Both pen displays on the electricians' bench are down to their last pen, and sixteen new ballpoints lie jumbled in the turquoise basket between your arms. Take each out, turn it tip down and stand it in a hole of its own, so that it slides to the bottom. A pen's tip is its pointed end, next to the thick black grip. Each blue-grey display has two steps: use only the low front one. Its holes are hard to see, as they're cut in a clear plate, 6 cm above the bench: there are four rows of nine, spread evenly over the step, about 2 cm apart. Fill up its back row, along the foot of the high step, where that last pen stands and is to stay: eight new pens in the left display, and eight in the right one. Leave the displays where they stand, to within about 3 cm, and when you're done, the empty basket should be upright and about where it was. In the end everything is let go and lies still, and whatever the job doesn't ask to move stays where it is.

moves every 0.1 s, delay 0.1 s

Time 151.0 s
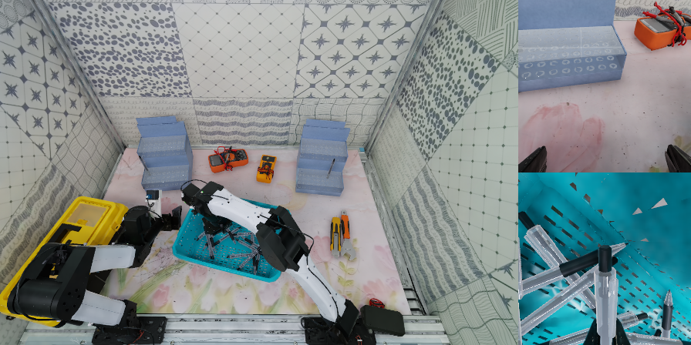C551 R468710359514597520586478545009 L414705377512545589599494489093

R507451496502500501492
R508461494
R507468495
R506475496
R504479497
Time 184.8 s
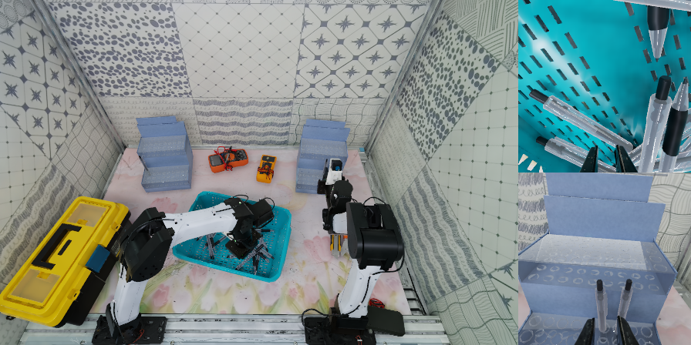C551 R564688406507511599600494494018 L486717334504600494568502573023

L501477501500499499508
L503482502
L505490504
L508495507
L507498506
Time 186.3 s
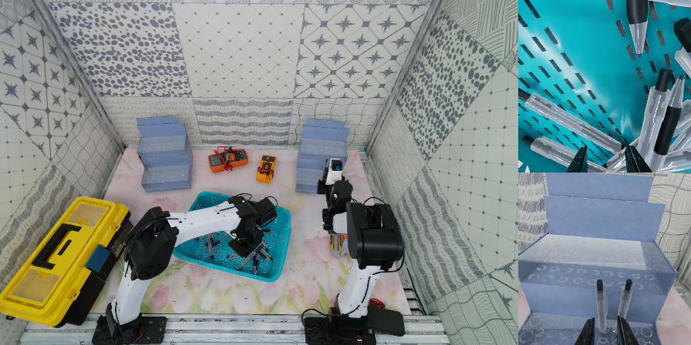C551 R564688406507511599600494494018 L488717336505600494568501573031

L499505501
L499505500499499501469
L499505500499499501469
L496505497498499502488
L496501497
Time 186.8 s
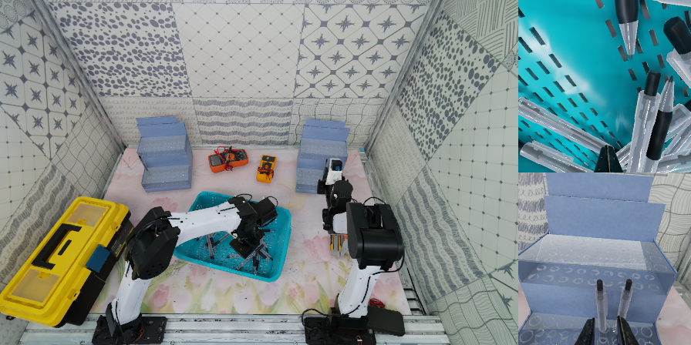C551 R564688406507511599600494494018 L489720337505600495568500573000

L498497498
L498497498
L498496498
L498494498
L498484498
L498474498
L499458499
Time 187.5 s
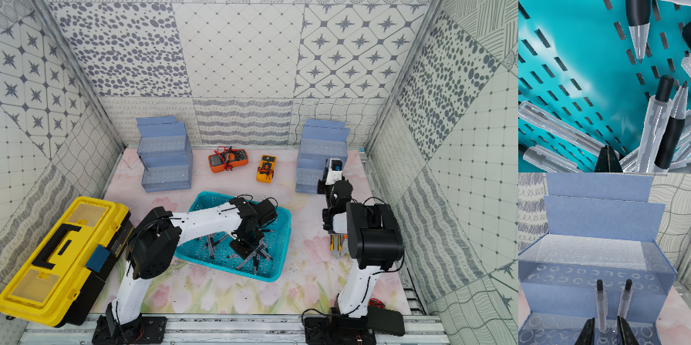C551 R564688406507511599600494494018 L487719335502600493568504573000

L504443503502500497500
L506437504503500496500
L503436503502500496500
L500450501502499497500
L499464499
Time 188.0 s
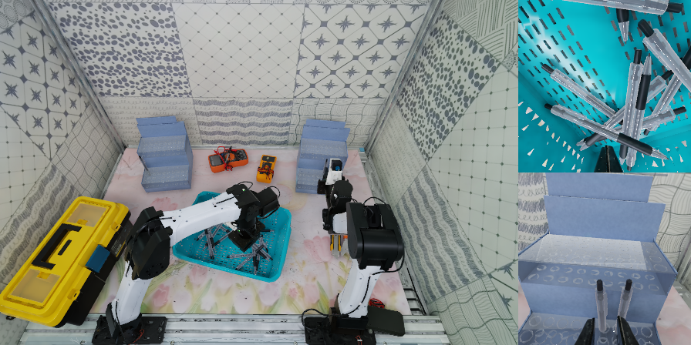C551 R564688406507511599600494494018 L489703337503600493568503573000

L498477498
L501481500502500497500
L505482503503500496500
L507482504503500495500
L508482505504500494500
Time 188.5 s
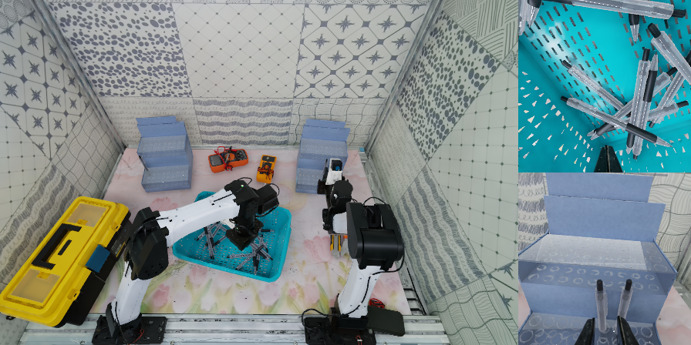C551 R564688406507511599600494494018 L487701336500600491568507573000

L507484504504500495500
L506486503503500495500
L505488503503500496500
L504492502502500497500
L503497501
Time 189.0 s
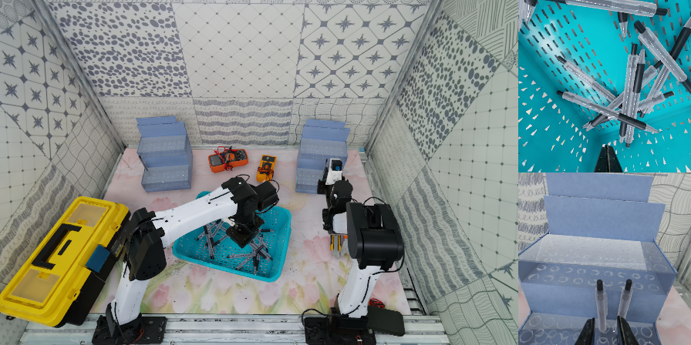C551 R564688406507511599600494494018 L488697337504600494568502574000

hold
L502501500
L502501500
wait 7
L500502500
L500502500
hold
hold
L499502500
L499502500500503501533
L499502500500506501533
L497502501501514502521
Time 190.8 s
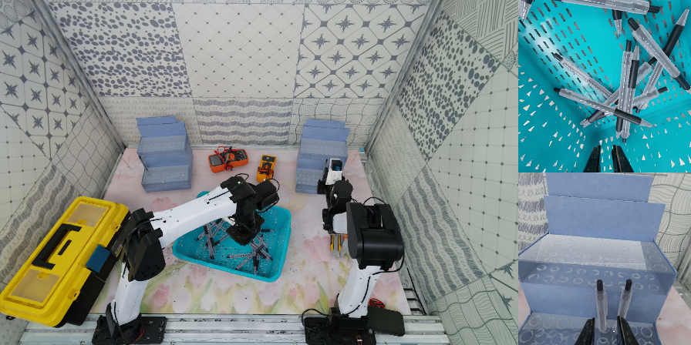C551 R564688406507511599600494494018 L489696337505600494568501573032

L496502501501521503500
L492502503501526504500
L489504504501529505500
L484506505502531506500
L481507507502531507500
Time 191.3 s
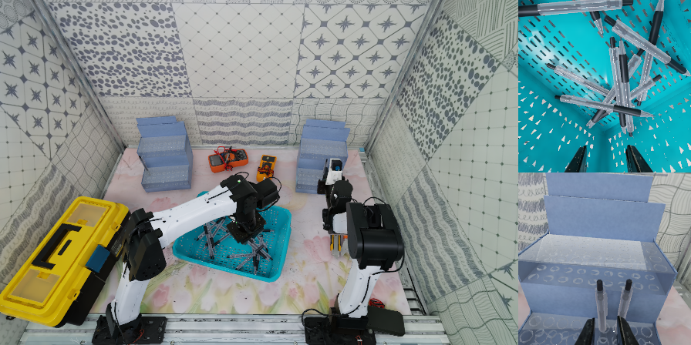C551 R564688406507511599600494494018 L489695338505600495585498553032

L478506510502532507500
L475506511502532508500
L473506513502531508500
L472506512502531508500
L471505511502532508500
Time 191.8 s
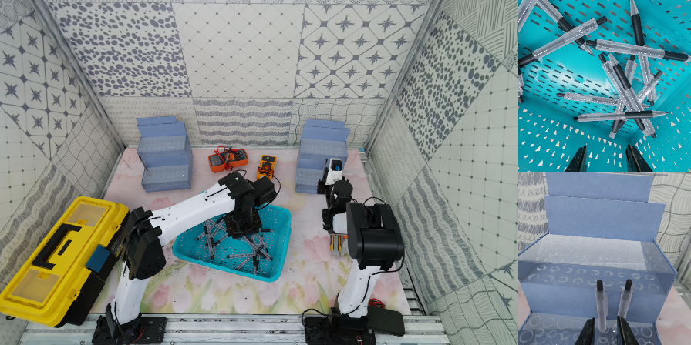C551 R564688406507511599600494494018 L484696341500600498598500519032

L471503511503532507500
L472500512503532506500
L473496513504532504500
L476493515505532503500
L476493515505532503500
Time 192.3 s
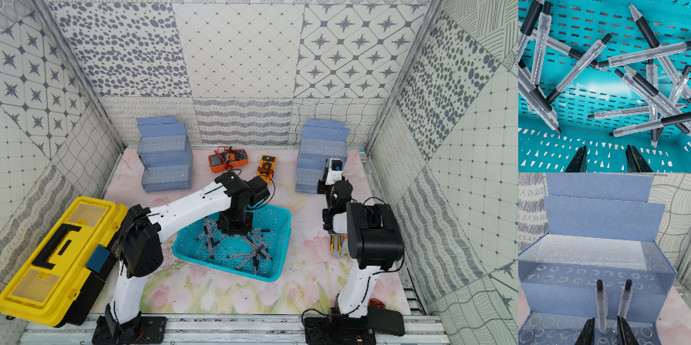C551 R564688406507511599600494494018 L476698344494600499598506483032

L478494515505531503500
L480496514505529503500
L483496512504523502500
L485495511504523502500
L486495511504523502500
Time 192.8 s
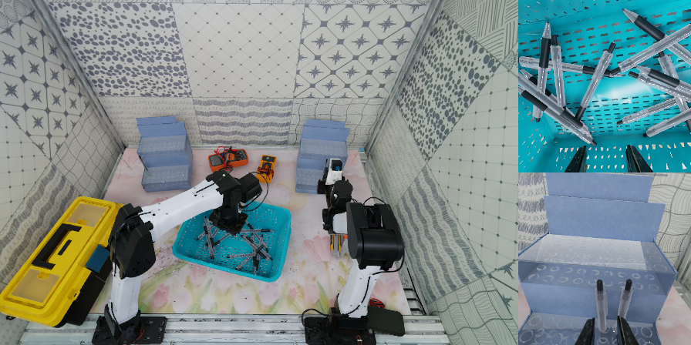C551 R564688406507511599600494494018 L472698348492600503588508454032

L487495509504521502500
L487495509505523502500
L487495509505525502500
L488495509505525502500
L490495509505524502500
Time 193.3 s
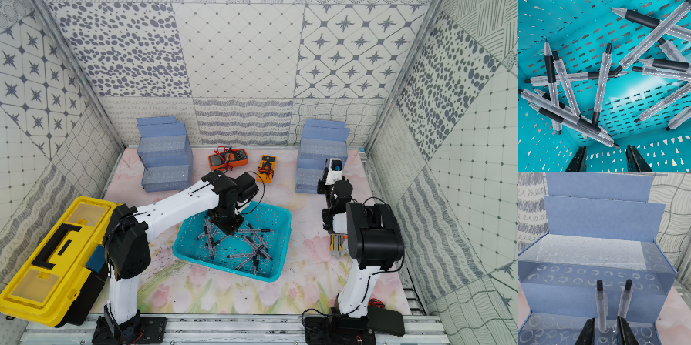C551 R564688406507511599600494494018 L469697350492599507573510432032

L492495508504518502500
L493496507503512501500
L493496506503507501500
L493496505503504500500
L493496505503502500500
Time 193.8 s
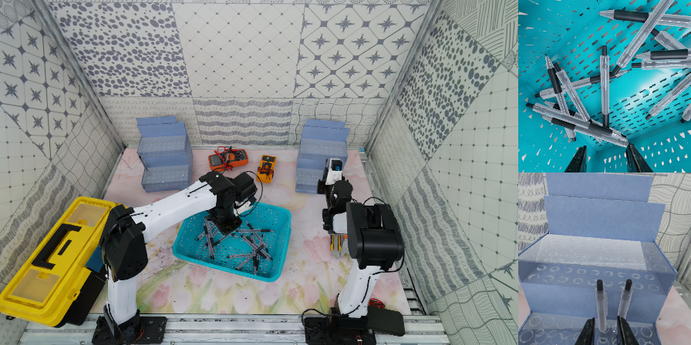C551 R564688406507511599600494494018 L469697350493599509562512422032

L493496504503501500500
L494495504
L497497503
hold
hold
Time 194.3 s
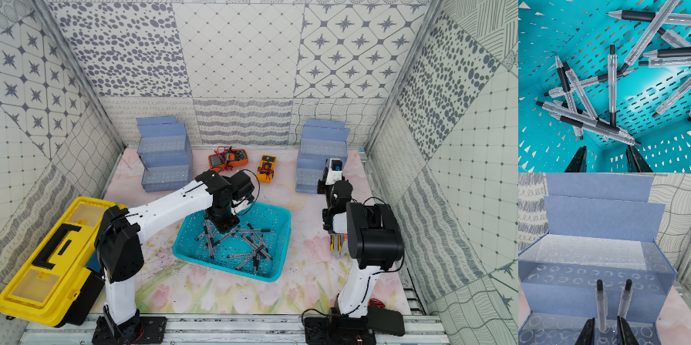C551 R564688406507511599600494494018 L467696352493599512561514422032

hold
hold
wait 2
L500504500499499501489
L500507501499498501489
L501521502498497501494
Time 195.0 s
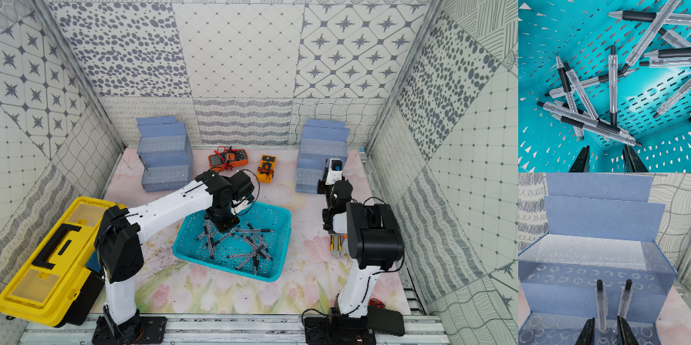C551 R564688406507511599600494494018 L467696352493599512561514422022

L501536502498497502500
L502541502498496502500
L504544503498497501500
L505543505499497500500
L505537504
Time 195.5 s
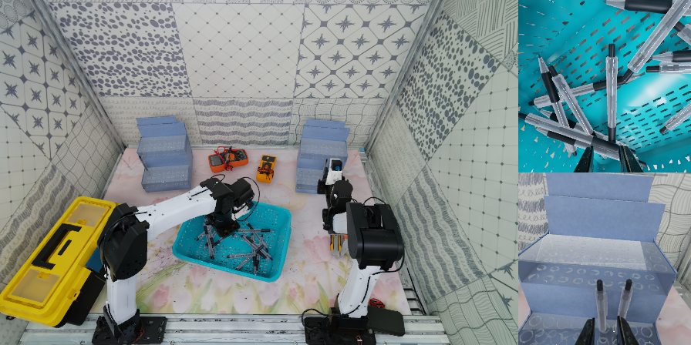C551 R564688406507511599600494494018 L466707352491599510562514423022

L505532504
L505523503
L505516502
L503512501
L502511500
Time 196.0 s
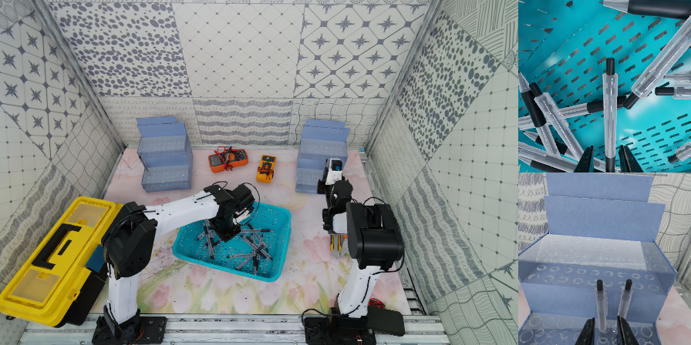C551 R564688406507511599600494494018 L467713353492599512562514423022

L501511499498498501500
L500511498498498501500
L499516499498498501500
L499518500
L499516501
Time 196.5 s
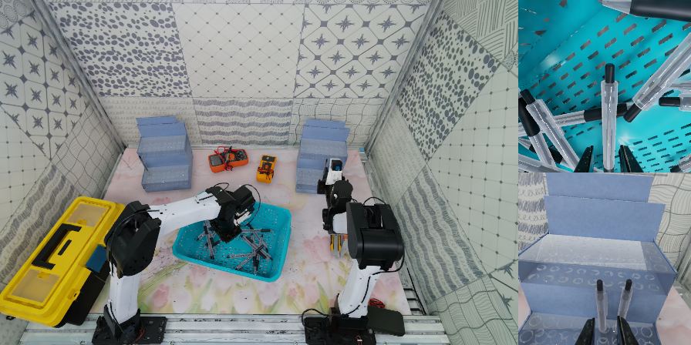C551 R564688406507511599600494494018 L467717352491599510563514424022

L500512501
L502506501
L503503501
L502502501500500499478
L501502500499500500478
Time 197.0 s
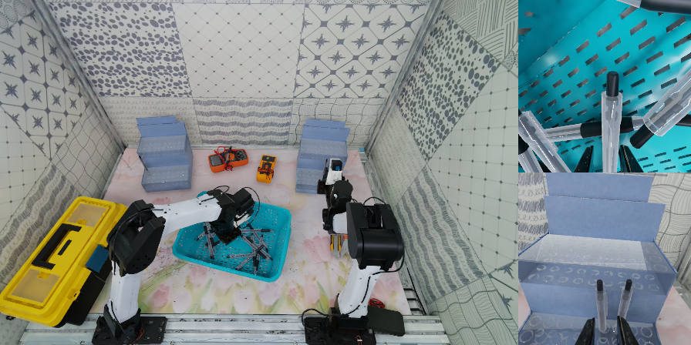C551 R564688406507511599600494494018 L467720353491599511564514424009

L501501499499500500492
L501501498499501500492
L501501498499500500492
L501500499
L500499499
L500487499
L500476499
L500459500
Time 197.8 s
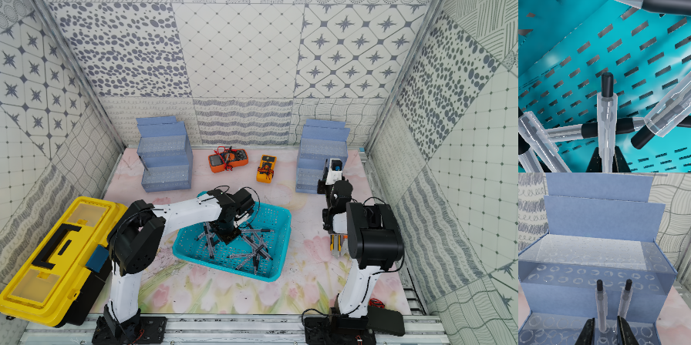C551 R564688406507511599600494494018 L466719353490599510564514424009

L501445501
L500439499
L497437496
L495450494
L494462493
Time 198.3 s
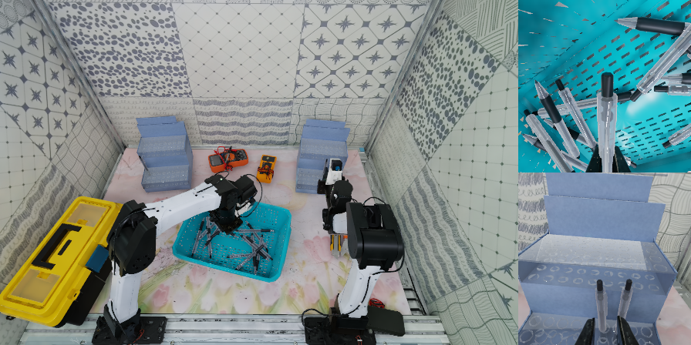C551 R564688406507511599600494494018 L468703355490599510564514425009

L495474493
L496479495
L499480498502501498492
L501480500503501497492
L502480501504501496492
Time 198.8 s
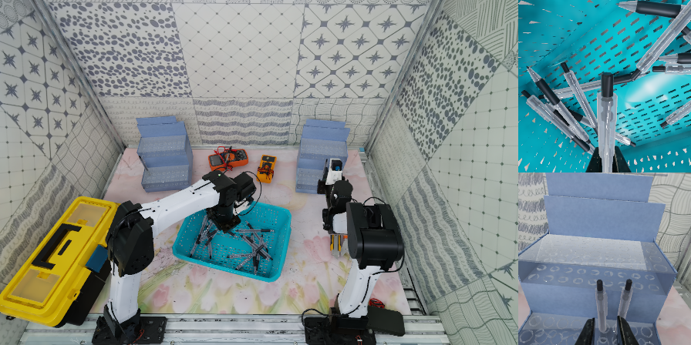C551 R564688406507511599600494494018 L466701353487599507564514424009

L502481500504501496492
L502483500503501497492
L502487500502501498492
L502495500
hold
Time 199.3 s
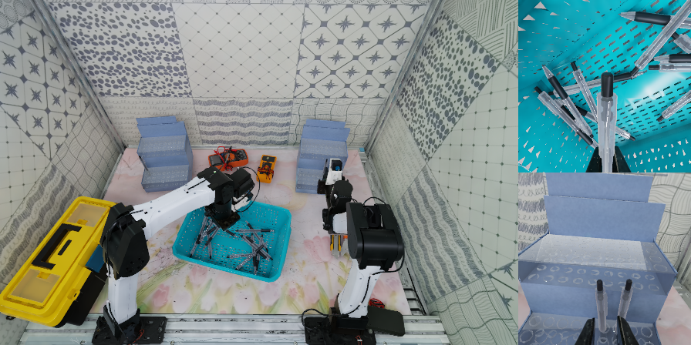C551 R564688406507511599600494494018 L467696354491599510564514425009

L500502498
L500502499
L500502499
L500502500
L500502500
L500502500
L500502500
L499502500
L500502500
L500502500
L500502500
hold
L500502500
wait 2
R499499500498498498500 L499497501503498500492
R498499499496496496500 L498492502505497499492
R495496495493492492500 L494478505511493497492
R492492492490489489500 L490463509518490496492
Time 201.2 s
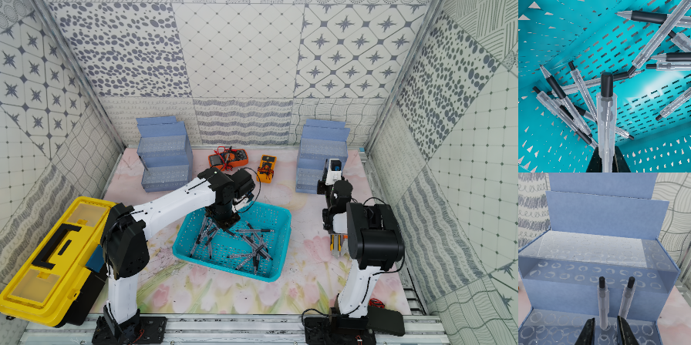C551 R563689406504514599600491497018 L466696353490599511564515425009

R494492493491490490500 L491462510518490495492
R489496491490489489515 L487458515520489495492
R486501488487488488515 L483462518520488496492
R486502488488489489509 L482468518518488497492
R482498483488488488500 L476468523520487496492
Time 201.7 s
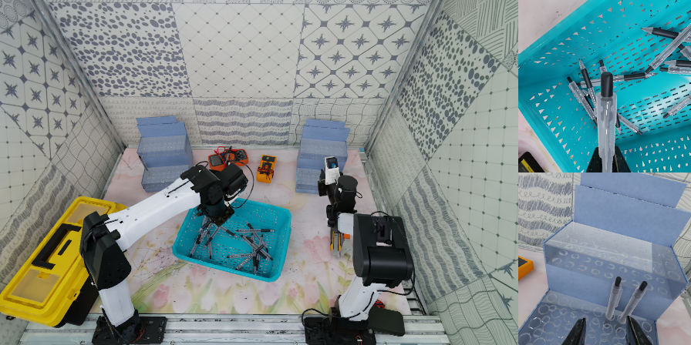C551 R560685401494524597597479511032 L462683356493596529571525434009

R477498480487486487500 L471467527522486495492
R479501481488488489500 L473472526520487496492
R474502477487487488500 L470476530522487495492
R470505473485486487500 L469481533524486494492
R476505477487488489500 L473486529521488495492
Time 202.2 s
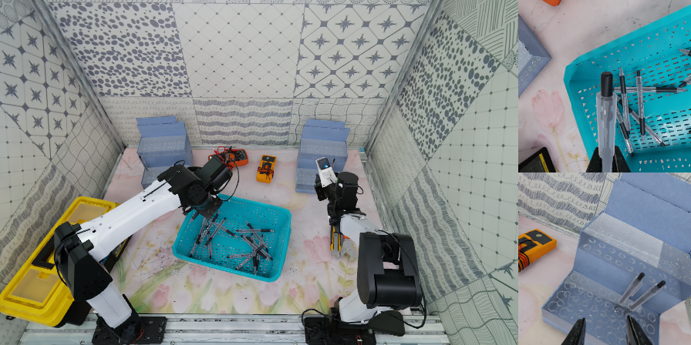C551 R552684394486538591591468528032 L452677362492589545579533449009

R475504475487487488500 L472483534524488494492
R474506471486487487500 L472483537527488493492
R478506475487489489500 L477485531522490494492
R475504473487488488500 L473481535525488494492
R477504471486489486500 L473479538528488494492
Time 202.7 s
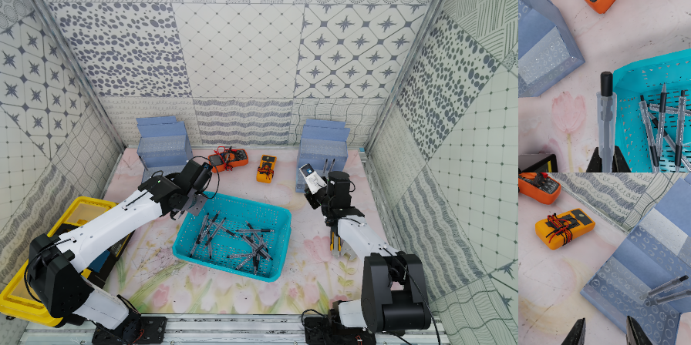C551 R542683385477552582580462546032 L442677370489579560586537466009

R483505475488491489500 L476482531523490495492
R480504471487490488500 L472479534525489494492
R479505469486489486500 L471475537528488493492
R484504474488492488500 L475478530524490494492
R480503471488490487500 L472476532526489494492
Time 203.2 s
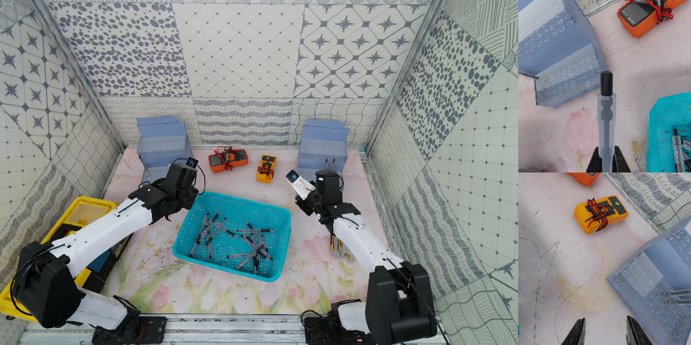C551 R531684376474566571566459563032 L430678379484567573591539484009

R481504468486490486500 L470473535529488494492
R487503474489492488500 L474475529526490495492
R483502470488490487500 L470473531527488494492
R483506466486490485500 L469470533530488494492
R487503472488492487500 L473473528526490494492
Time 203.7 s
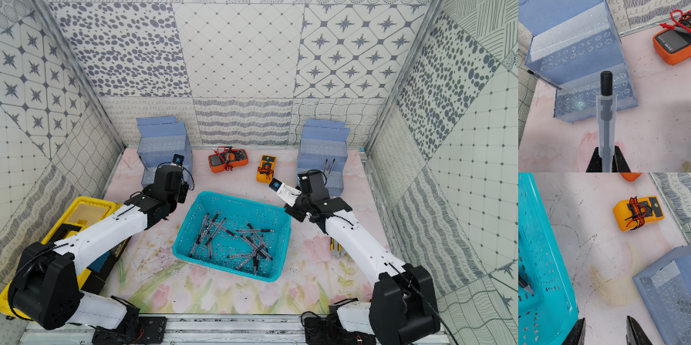C551 R522684366475577559551459576032 L421677388479550584593536502009

R484505470487490486500 L468476529526489495492
R484510467484490484500 L468477532528488494492
R489511473486492486500 L473481526524490495492
R485509469486491485500 L470481526525489495492
R486509466485490484500 L467476527528489495492
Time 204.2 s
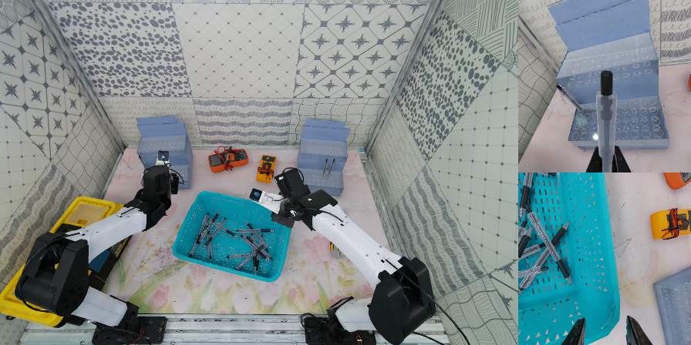C551 R512683357477586546534463587032 L411677397471534589593530519009

R491507473487493486500 L471477523525490495492
R487508469486491485500 L468479522526489495492
R487508465484490483500 L468477522528488495492
R491507472487493485500 L473478517525490496492
R490508468485492484500 L471480516524490496492
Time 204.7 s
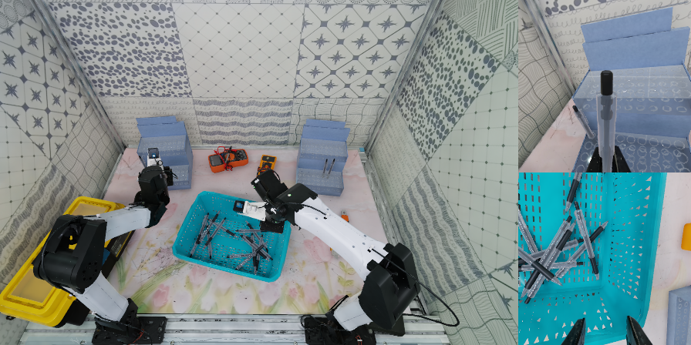C551 R502683348484594531514471595032 L400678406461517590591521535009

R493508467484492483500 L472476516525490495492
R496507474487494485500 L476476513522492496492
R496511473486492485500 L478481512518494497492
R501513473486492484500 L481481510515496497492
R499512476487492484500 L483482511514497497492
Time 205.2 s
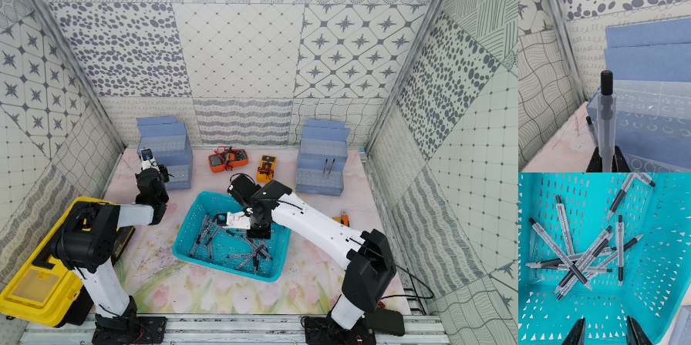C551 R496685341494598519501481598032 L393679410455506589589514544009

R501514478487491484500 L486488511511498498492
R504513480488492485500 L490491511510499498492
R507512483488492486500 L493492511509500498492
R507511484489493487500 L494491510509500498492
R508508486490494489500 L494489508509500498492
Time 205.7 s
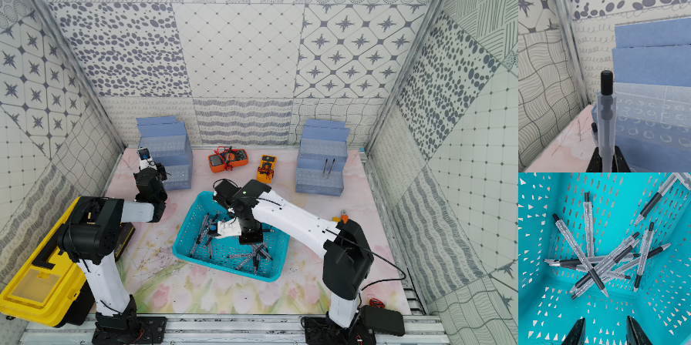C551 R492689337504599509490491599032 L391681413453505588588513546009

R508508486490493489500 L494488508510500498492
R508508486490492488500 L494489508509499498492
R507510486489492487500 L494489508509499498492
R508508487490494489500 L495488507509500498492
R511505488491495490500 L495487505509500498492
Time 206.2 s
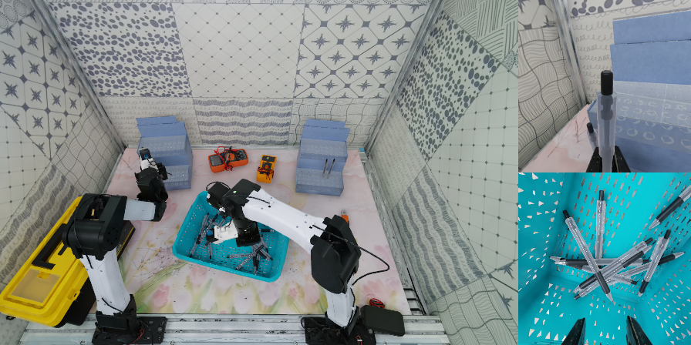C551 R491692336511599504483498598032 L390683415453505588588513546009

R512502488493497492500 L495486504509499498492
R511501489494498493500 L495485504509499498492
R510502489494498493500 L495485504509499498492
R510502489494498493500 L495485503508499498492
R509502491494498494500 L495486503508499498492
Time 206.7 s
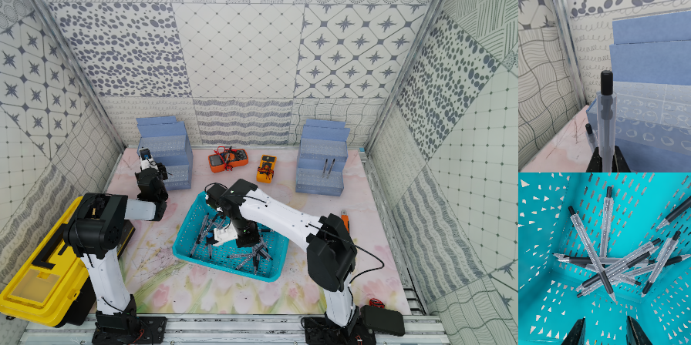C551 R492692335514599502481501598032 L390683415453503588588512546009

R507501493496499496500 L496487502507500498492
R505500495497500497500 L497491501505500498492
R503499497 L499495501503500499492
L500498501
hold
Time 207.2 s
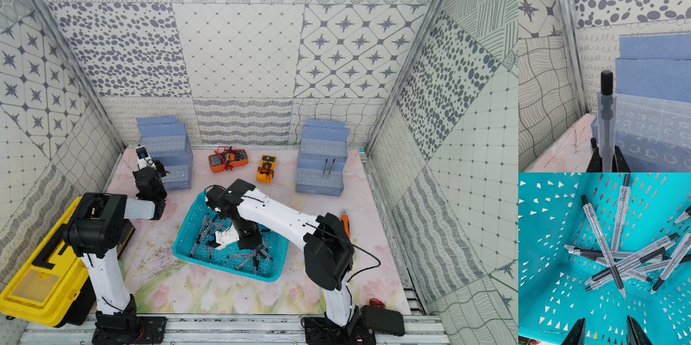C551 R494692333518598498480506598032 L389679416452498588588507548009

hold
L501502500
L500502500
L500502500
L500502500
L500502500
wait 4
R498503501 L501502504
R496506501 L501502509500501500492
R495520500498501499500 L501502515501502501492
R494534500496502497500 L501501519502503501492
R495539500496502496500 L500501517502503501492
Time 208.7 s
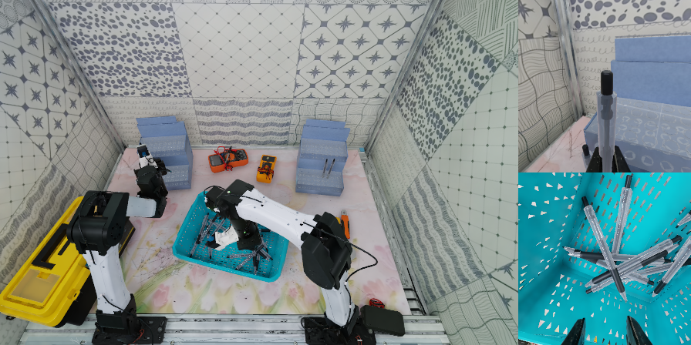C551 R493696334519598496480508598032 L389680420454498589588507546009

R497540499496501495500 L500503514502503501492
R498536499497501496500 L500506512503502501492
R498525499 L497507508503502500492
R499517498 L495507503
R500514498 L494500500
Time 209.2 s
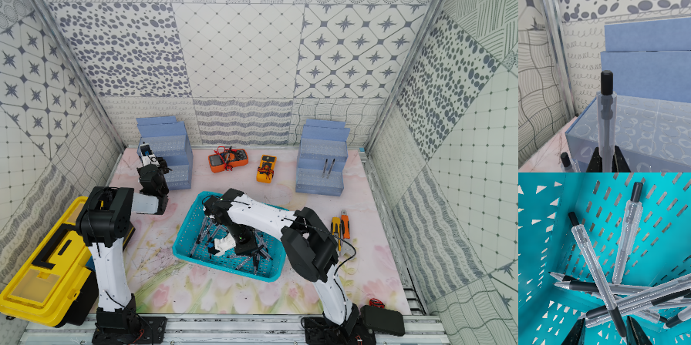C551 R492708334524597491482513597032 L389686425456498590590507544009

R501517497 L493495499503500500492
R502516497 L497495499
R501513497 L499496499
R500508498 L500496499
R501506498 L500496499
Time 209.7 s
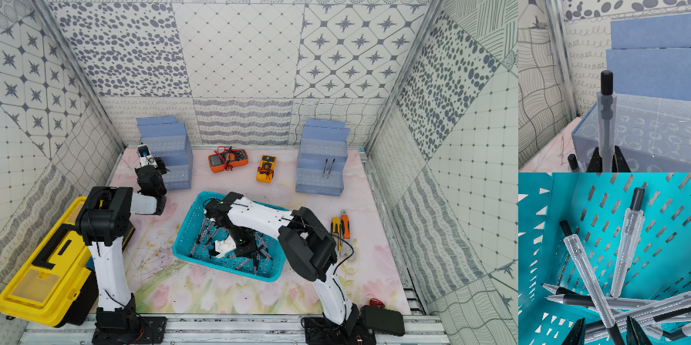C551 R492711334524597492482513598032 L387685425456497590590507544009

R502505497 L500496498
R503505497 L500497498
R503510496 L500503499
R502515496 L500508499
R500515497 L500517499
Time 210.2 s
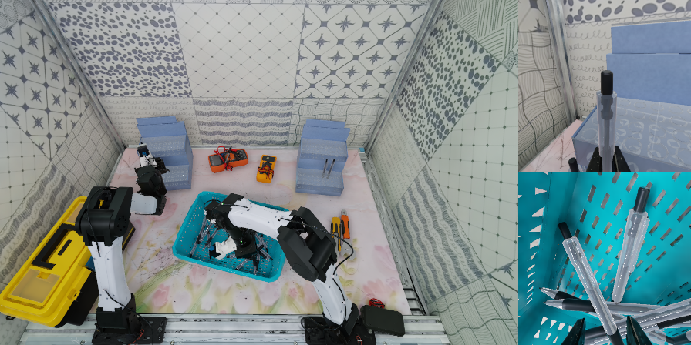C551 R493713333525596491482514597032 L387684425456495590590506544009

R499512499 L500525499
R498507501 L500528499
R498503501 L500527499
R499503501500500501467 L500519499500500500514
R499502501500500501467 L500512499501500500510
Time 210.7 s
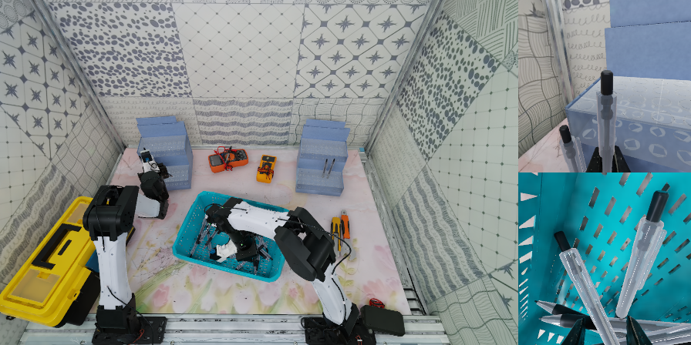C551 R493716332525596491482514597014 L387694425456496590590507544010

R500501500500500501486 L500505499501500500507
R500499501500500500492 L500502499
R500489501500500500492 L501502497
R500479501500500500492 L502503495
R500466501 L507502487497500500500
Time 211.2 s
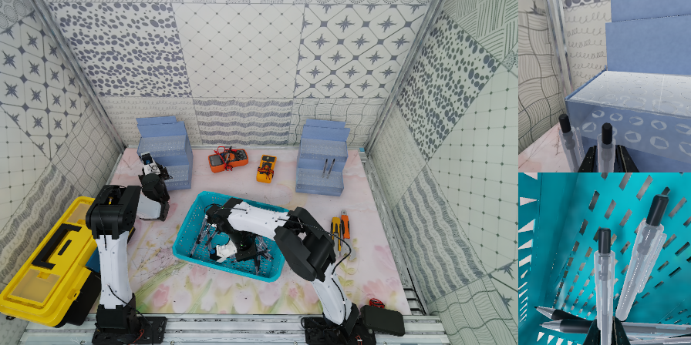C551 R492716332524597491482514597009 L387694424456494590590505544018

R501458500501500501492 L510501481496500499500
R503457498 L510496479496500498500
R505453497502500502492 L514475478493499495500
R505446497503500504492 L515463475489499493500
R504453497503500504492 L512467478488498493500
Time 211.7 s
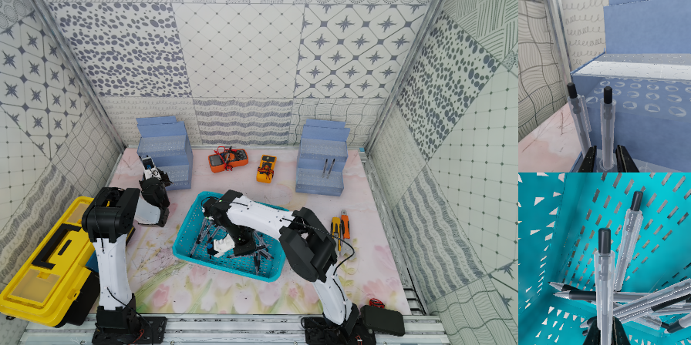C551 R491705333523597492482513598009 L390693417458503591591507542018

R504463497502500503492 L507481483489498494500
R505476496 L503507489488498496500
R505483496 L501523492487498498500
R504484498 L502518493490498499500
R502484498 L502510494494499500500
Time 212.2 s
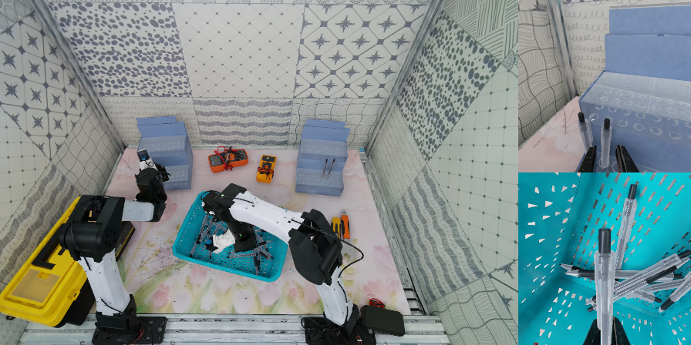C551 R492700333522597493482511598009 L392686414458511590591505542018

R502484499 L502505494496499500500
R501486499 L502503495497499500500
R501489499 L501501495
R501494499 L500497497
L499495498
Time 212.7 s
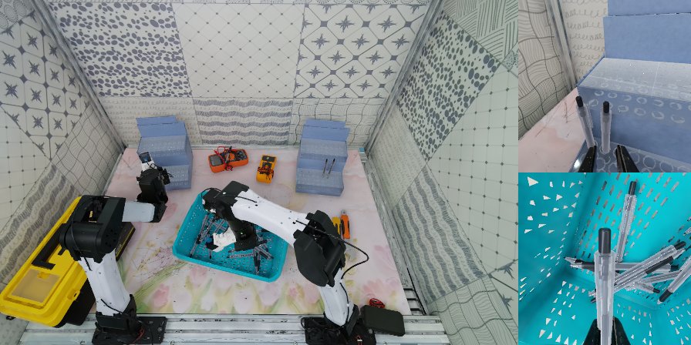C551 R492696333520598494482510598009 L392689413457516589590507542018

L500495499
R499502501 L500498500
R499502501
R499502501
R499502501
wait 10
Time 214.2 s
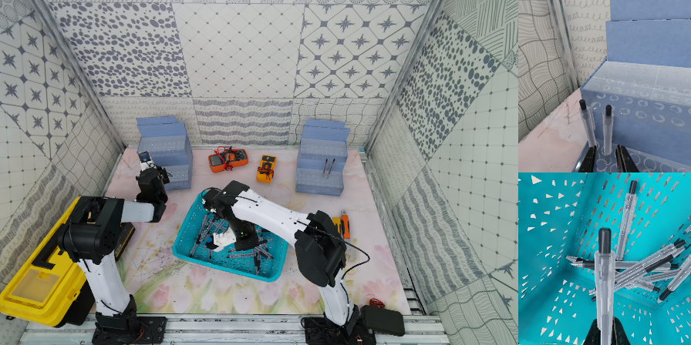C551 R492696333520598494482510598009 L392688413457515589590506543018

hold
R500496501502502502492
R501491501504503503492
R503476504508507508492
R506462506512509513492
R507465505511508511492
R509463508512509512492 L500500500500500500515
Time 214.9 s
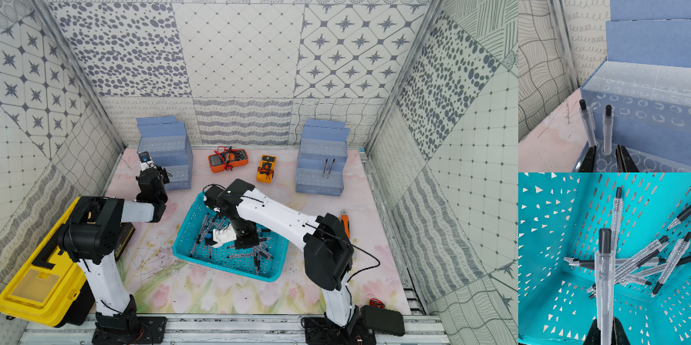C551 R492687333510600502486500599009 L392688413457515589590506543018

R512466512512511512492 L500500500500500500515
R512473513510510509492 L500500500500500500508
R515471517513511512492
R516472521515512514492
R521477527517514516492
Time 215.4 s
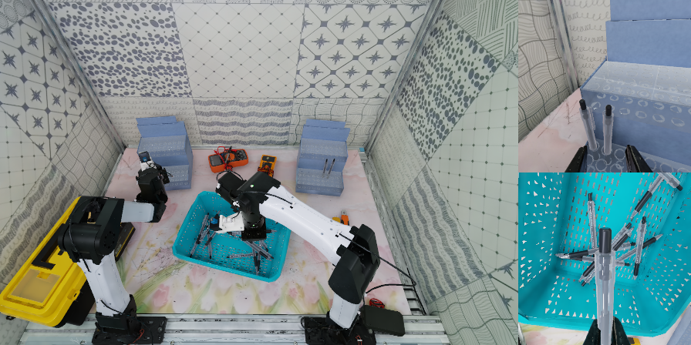C551 R496677337496599513499487599009 L392688413457515589590506543032

R522480533519515518492
R522488536520515518492
R520492539520514519492
R518492541521514520492 L501499499498500500500
R517490543522513521492 L503499498497501499500
